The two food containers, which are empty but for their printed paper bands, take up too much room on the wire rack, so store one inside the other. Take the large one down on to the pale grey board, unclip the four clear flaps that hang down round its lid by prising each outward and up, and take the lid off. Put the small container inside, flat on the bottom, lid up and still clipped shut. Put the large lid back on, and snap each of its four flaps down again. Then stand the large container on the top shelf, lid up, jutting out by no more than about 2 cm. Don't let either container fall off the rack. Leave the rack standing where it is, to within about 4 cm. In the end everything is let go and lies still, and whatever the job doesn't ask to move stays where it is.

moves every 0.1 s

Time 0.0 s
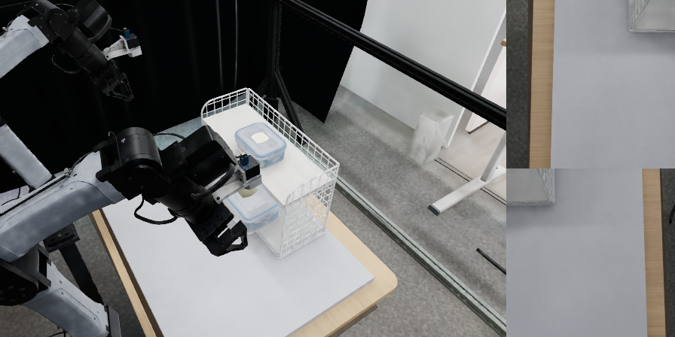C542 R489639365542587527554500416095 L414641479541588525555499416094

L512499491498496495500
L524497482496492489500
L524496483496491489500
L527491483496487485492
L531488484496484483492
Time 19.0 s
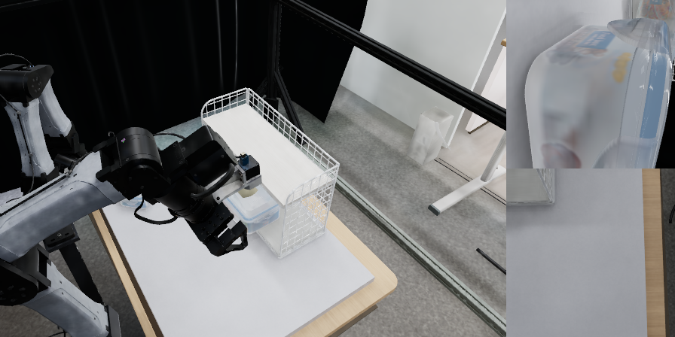C542 R489639365542587527554500416095 L403709461594530483530405497051

L486471504503494499500
L495463492501494503500
L511452481500493506505
L519447480496490508505
L529451481491486508505
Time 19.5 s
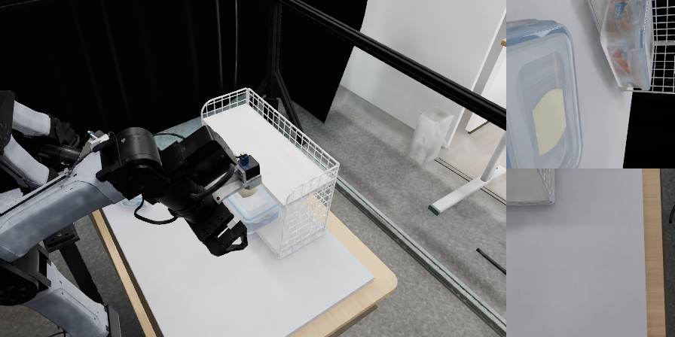C542 R489639365542587527554500416095 L404692458594535495534407485056

L534456487486481507500
L540468489483480508500
L547471492487478507500
L550469499492475504500
L554469506494471501500
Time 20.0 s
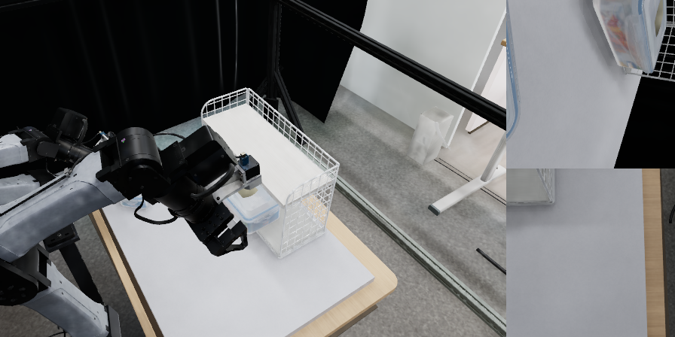C542 R489639365542587527554500416095 L416686444587548489548412493058

L554470515497468498500
L552470526500466496500
L552465530503467493505
L554458524506472490505
L553455517507478488500
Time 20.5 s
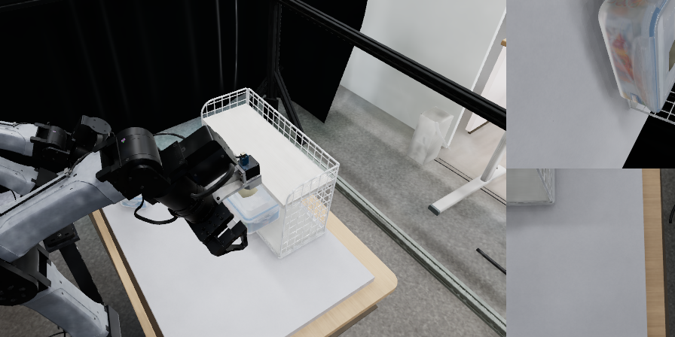C542 R489639365542587527554500416095 L432687440581559503559419507062

L542457517506482487500
L536460516505484487500
L531465512504487489500
L531464507504489489500
L529467506504491490500
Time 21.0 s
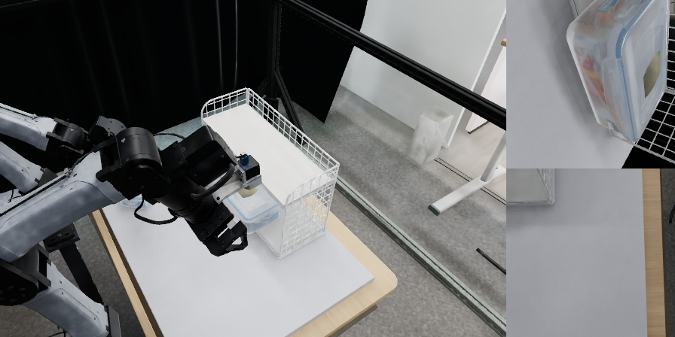C542 R489639365542587527554500416095 L442683440579559513558420512062

L526470507504492490500
L523472507503492490500
L522472506503493490500
L521472505503494490500
L521472505503494490500
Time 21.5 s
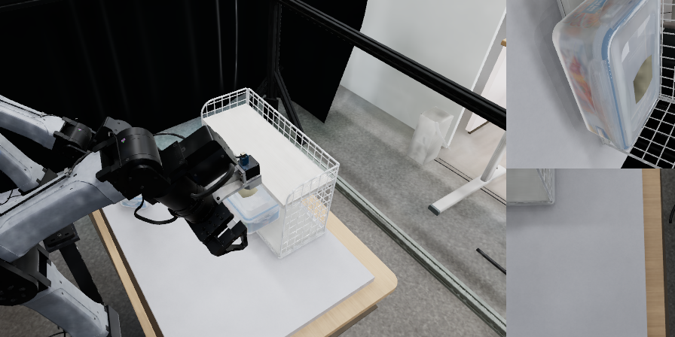C542 R489639365542587527554500416095 L447682439578560517558420513062

L521472505503494491500
L518474505503495491500
L515474506503495491500
L512477507503496491500
L512477506503496491500
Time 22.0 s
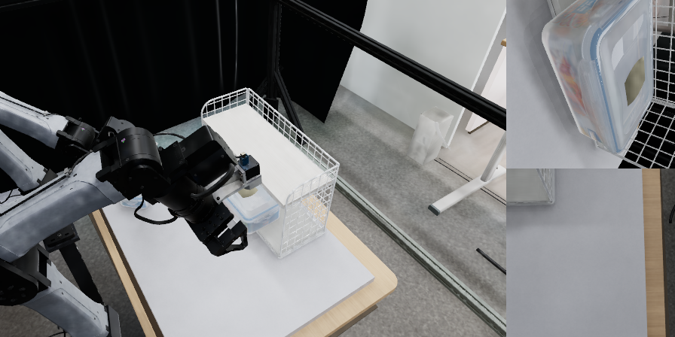C542 R489639365542587527554500416095 L449681439578559518558419514062

L512478506503497491500
L512478506503497491500
L511480505502497492500
L508484504502498494500
L504491502501499497500
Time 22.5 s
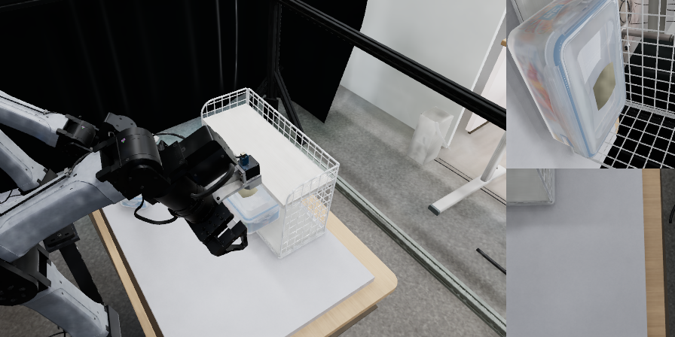C542 R489639365542587527554500416095 L452676441582553522551415514062

L501498500
hold
L499502499
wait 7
L509510493501497497500
L519519487503493494500
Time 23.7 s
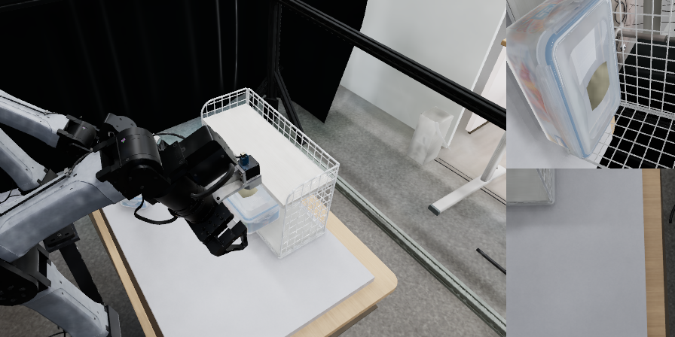C542 R489639365542587527554500416095 L453676439583552523550414513062

L526526483504490491500
L527528487504486488500
L528520492504483483500
L529512494503482481500
L530510496503482480500
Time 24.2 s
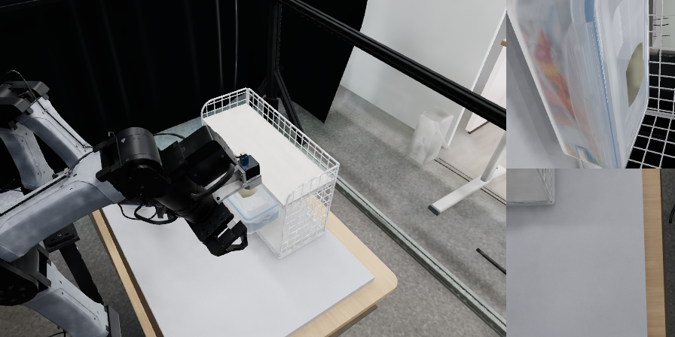C542 R489639365542587527554500416095 L464693430582545534544411510062

L532507498502483480500
L528498501501486481500
L525495507499489484500
L522495513499491487500
L519497513499494491500
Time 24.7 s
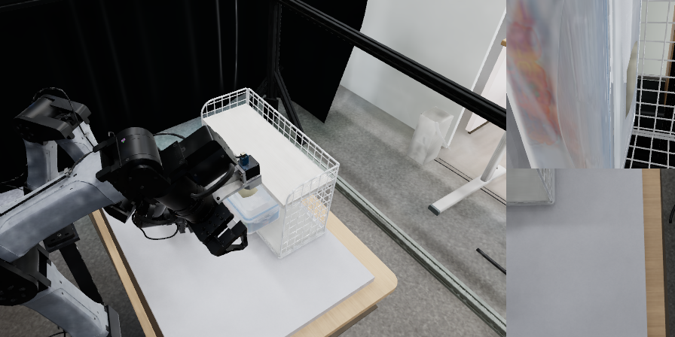C542 R489639365542587527554500416095 L475697428584531544529405512062

L515502515499495495500
L511502515500497497500
L511503513
L509505510
L508506507
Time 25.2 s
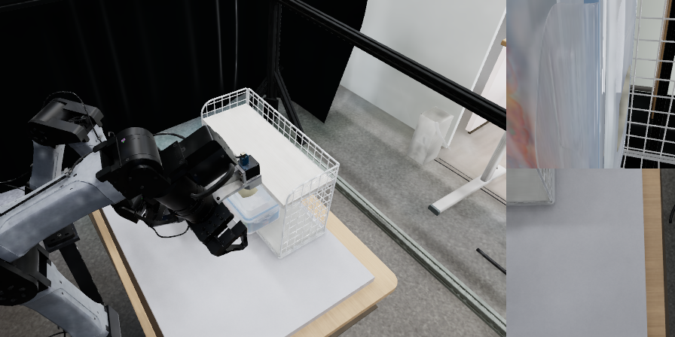C542 R489639365542587527554500416095 L480697433583528548525404514062

L508505506
L509504506
L508505507
L507506507
L505506505
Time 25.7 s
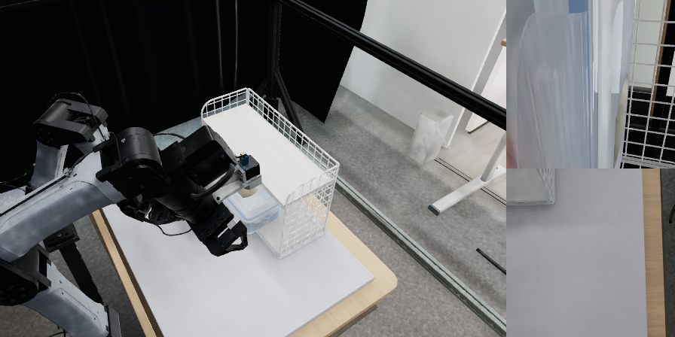C542 R489639365542587527554500416095 L483697435583528548524404514062

L503506503
L501505501
L501505501
L501505502500500501492
L501505501500500501492
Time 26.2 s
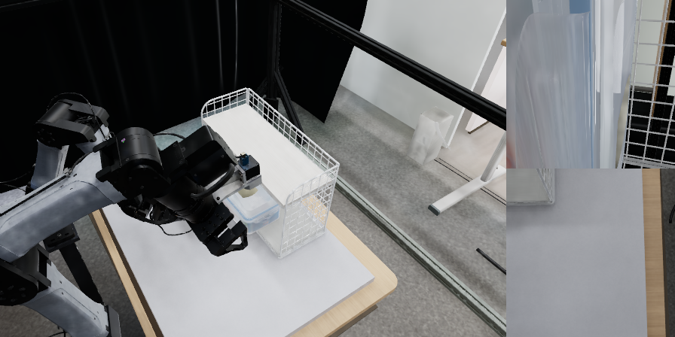C542 R489639365542587527554500416095 L483698435583528547525404514057

L500504502500500501485
L500502502500500501485
L500501502500500500485
L500500501500500500485
L500500501500500500485
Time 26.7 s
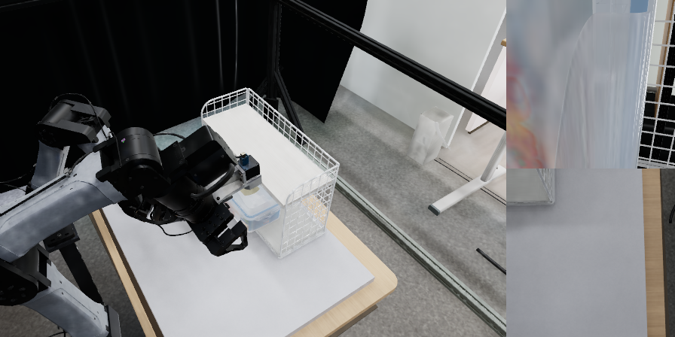C542 R489639365542587527554500416095 L483699435583529547526404514032

L500499500500500500485
L500499500500500500485
L500499500500500500492
L500499500500500500492
L500499500500500500492
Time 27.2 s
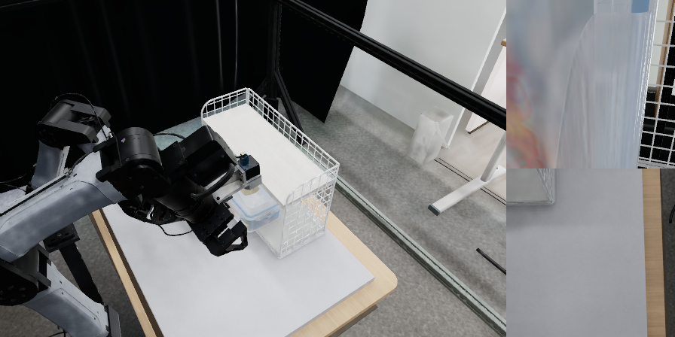C542 R489639365542587527554500416095 L483699435583529547526404514031

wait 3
L500489500
L500478500
L500469500
L501460500
L503464500499499497490
L504471500499499496490
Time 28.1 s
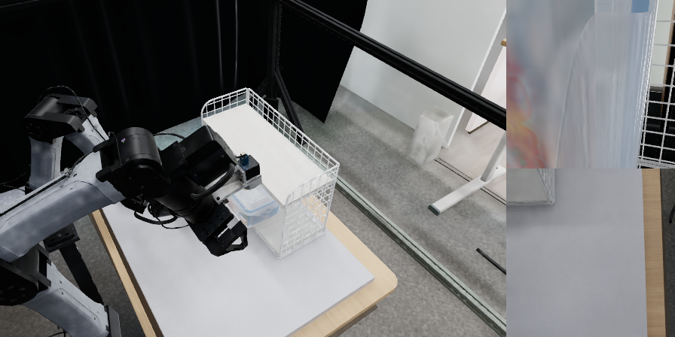C542 R489639365542587527554500416095 L483693435582532547530405513031

L503480500499499496490
L501485501499499496490
L502483500499499494490
L503481500499499493490
L503481500499499493490
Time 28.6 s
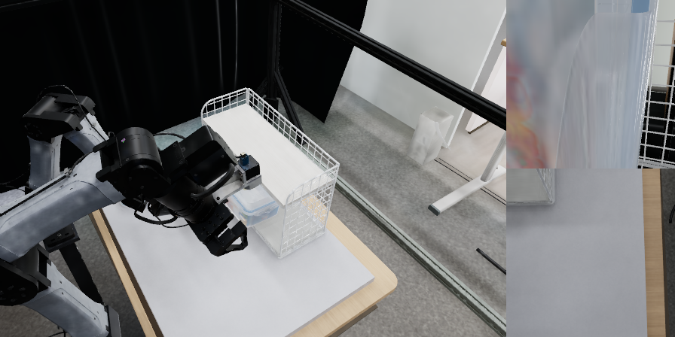C542 R489639365542587527554500416095 L483693435582533547531406513031

L503483500499499494490
L503486500499499495490
L502492500499499496490
L501496500
hold
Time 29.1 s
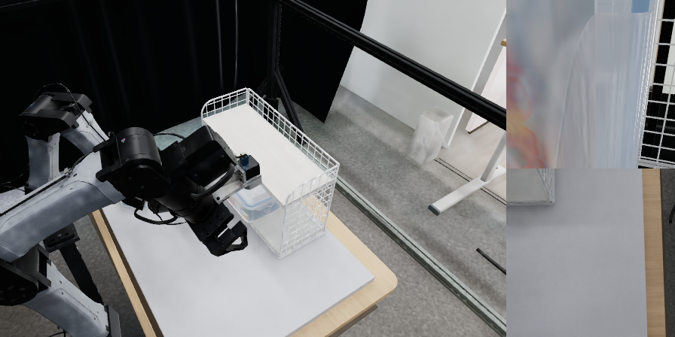C542 R489639365542587527554500416095 L484689435583529547526404514031

hold
hold
hold
hold
L500502500
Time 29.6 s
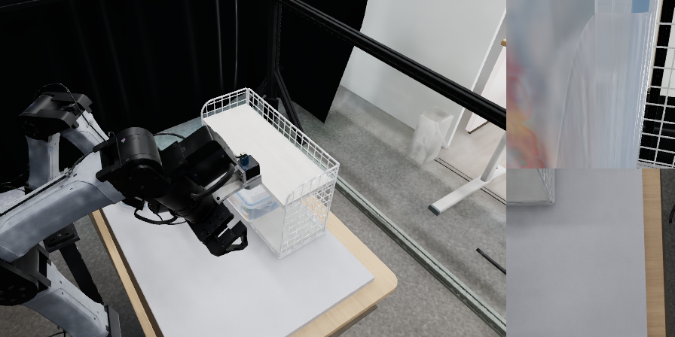C542 R489639365542587527554500416095 L483688436583529548525404514031

L500502500
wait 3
L487502492501502501490
L475503484501504501490
L463503478501505501490
L470501481500504500490
L473499480500504499490
L472500478500504499490
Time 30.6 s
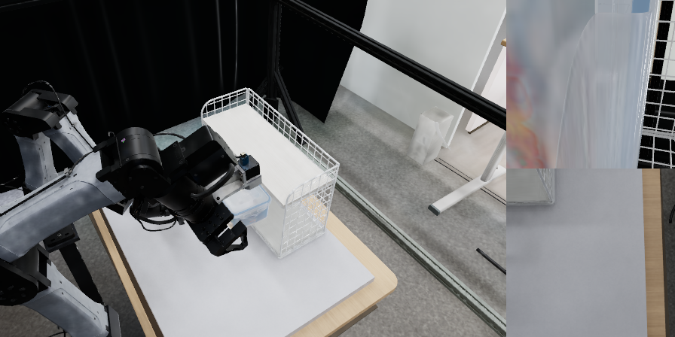C542 R489639365542587527554500416095 L473688428586529542526404512031

L465504473500506501490
L473504479500505501490
L476503478500505501490
L476505476501506501490
L471507471501507502490
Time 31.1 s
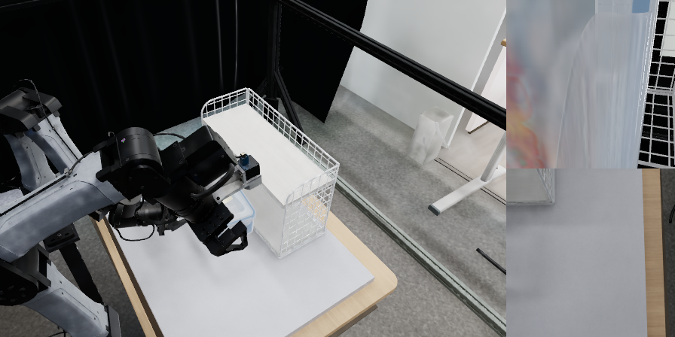C542 R489639365542587527554500416095 L464687416590528534526404510031

R497511498506499504495 L472507463501512502490
R493523497512498509495 L476506463501514502490
R493523497512498509500 L482508476502511502490
R491523502516495509495 L487509475502515502490
R491522505520493508495 L490509470502520502490
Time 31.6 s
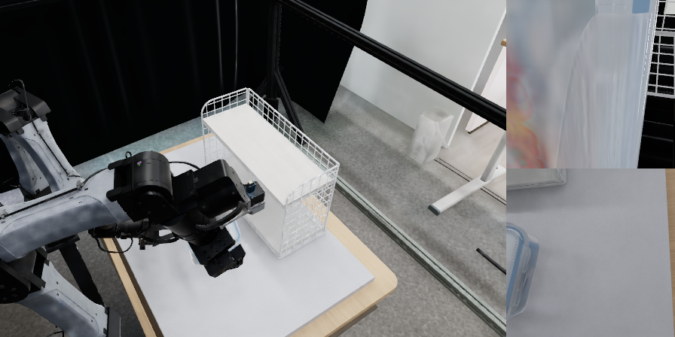C542 R487649362531588535551516415087 L457688404594527519526404507031

R488529504524493510493 L490508462503525503490
R488530504525493511495 L491507455502529502490
R488528506526492510492 L491509457502529502490
R488527507527491510495 L491512460502527501490
R488529506527492511492 L492522469503522501490
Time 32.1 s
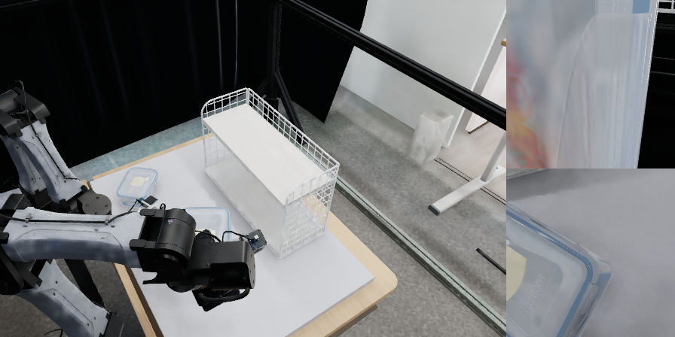C542 R482664359515580558546546424076 L455688391596527493527404500031

R487531506527492512495 L492533475503517502490
R486527506526492511492 L492538484504512503490
R487521506524493509495 L493532489503509502490
R488515506521495507500 L494522492501507500490
R489505507516496504500 L495512493500506499490
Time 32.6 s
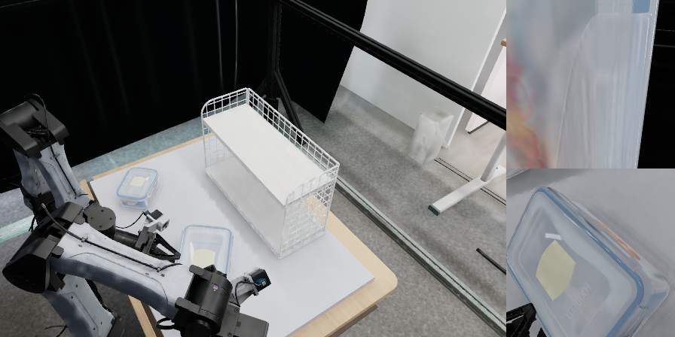C542 R480677358502565576542569441067 L455699387594530486529405496031

R489503506514497504495 L494511495501505499490
R490502506513498505495 L494511496502505500490
R489504505513499508500 L494514496502505501490
R489504505512499508500 L493516497503504502490
R490502504512499507500 L493516497503504502490
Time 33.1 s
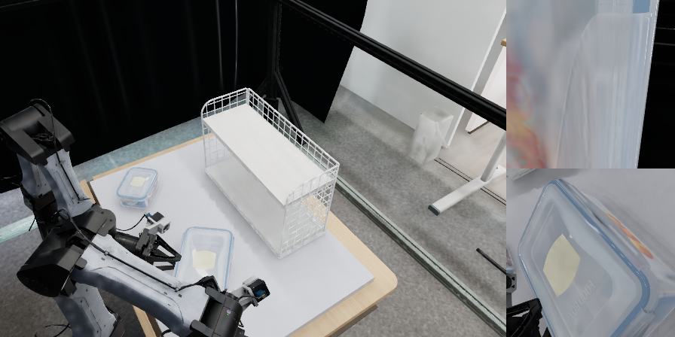C542 R479681357498558582542575448063 L455700386595527485527404497031

R490501504511499507500 L493516498503504502490
R490501504511500508500 L493516498503504502490
R489499505510500508500 L492515498503504502490
R490496506509500507500 L492513498503504502490
R491494506508501506500 L492512498503504502490
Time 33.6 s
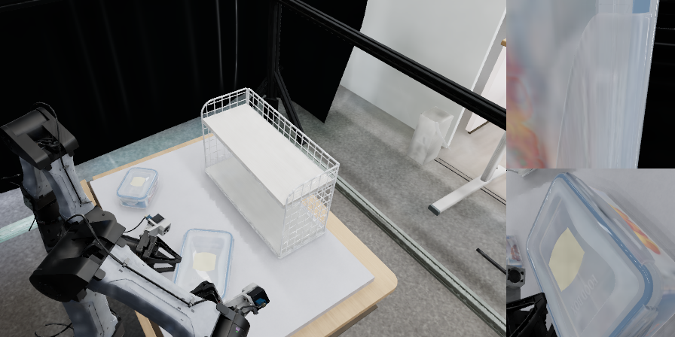C542 R478684357495553585541578453063 L455701386595527485527404498031

R492493506507501506500 L493511498503504502490
R492493505506502506500 L492512498503504503490
R492493505506502506500 L493511498503504503490
R492493505506502506500 L495507497502503502490
R493493505505501506500 L498504497
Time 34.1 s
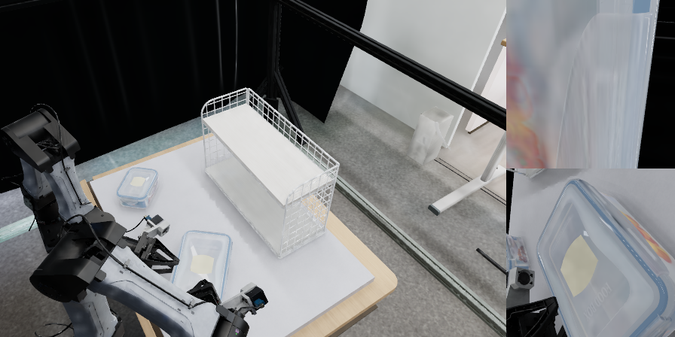C542 R477683358494550586539581455063 L453703386594528483528404495031

R495495504504501504500 L499504498
R497497502502500503500 L499503500
R498498501 L499503500
L499503500
L499503501
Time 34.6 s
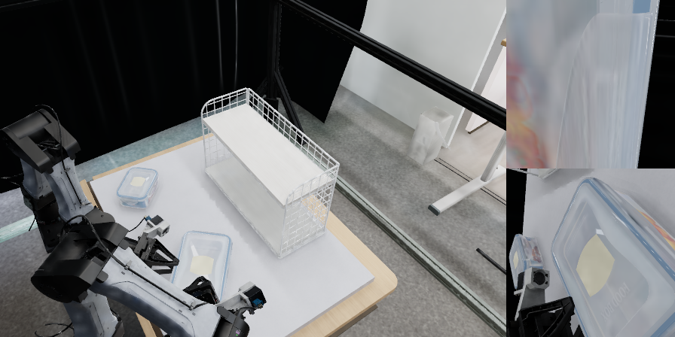C542 R476682359493547588536583458063 L453703386594528482528404494031

L499503501
L499503501
L499503501
L499503500
L499503501
L499503501
L499503500
L499503501501500506507
L498503501501500512500
L497504501502500517500
L496507500503500520500
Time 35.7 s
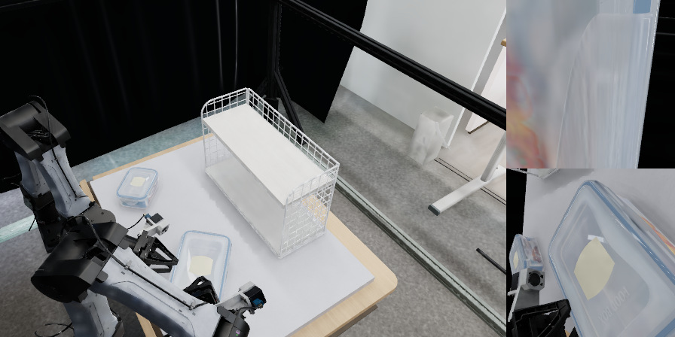C542 R476682359493548588536583458063 L453701385592535482534406494031

L496510501503500522500
L495514503503500524500
L492517504503500526500
L489520504504500527500
L486523505504500528500
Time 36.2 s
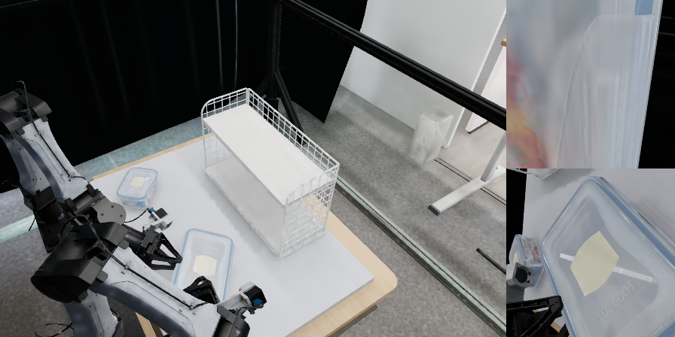C542 R476681359493548588536583458063 L455697384585549483549413493031

L483526506505501530500
L481529507505501526500
L478531508505501522500
L476533508504501519500
L478531508504501517500
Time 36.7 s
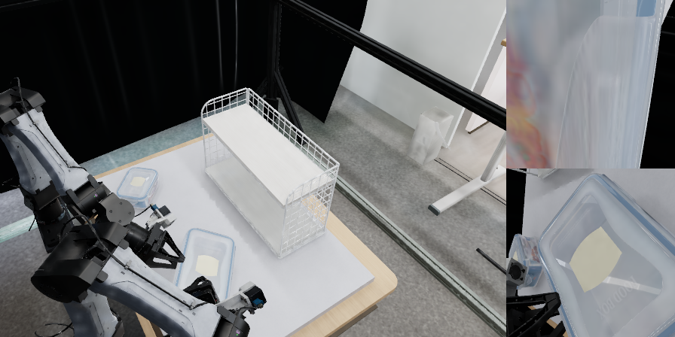C542 R476682359493548588536583458063 L456696384580557483557418494031

L479530508504501516500
L480530508504501516500
L481529508505501515500
L483527508505501513500
L485525509506501512500
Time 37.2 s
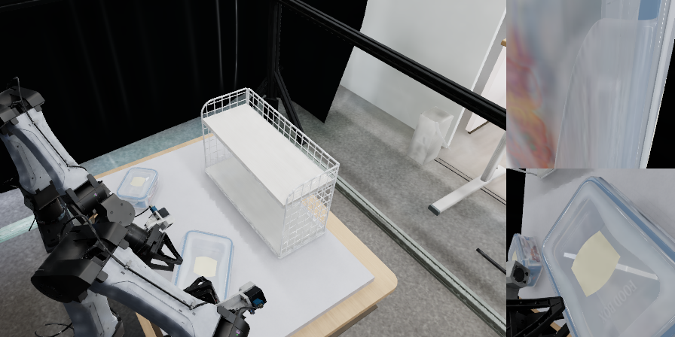C542 R476682358493548587536583457063 L454698383577561481561421495032

L486523509506500511507
L486522509507500510500
L488519509507500509500
L492514509506499506500
L497509508505499503500
